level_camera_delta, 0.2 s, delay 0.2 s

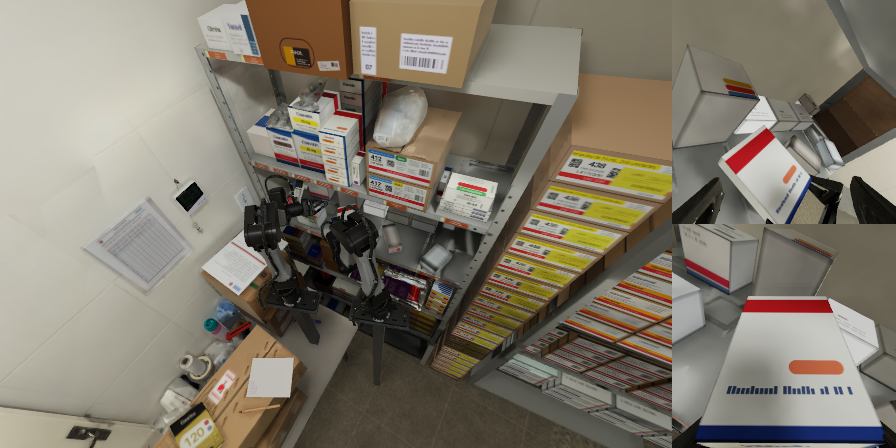R -54 996 746, 15 32 93, 95 -31 -4, 86. L -152 886 808, 92 15 36, 36 -64 -68, 92. Camera 1078, -8 78 61, 99 11 0

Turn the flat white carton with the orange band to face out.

R488521513505533524496 L492492502457493478501
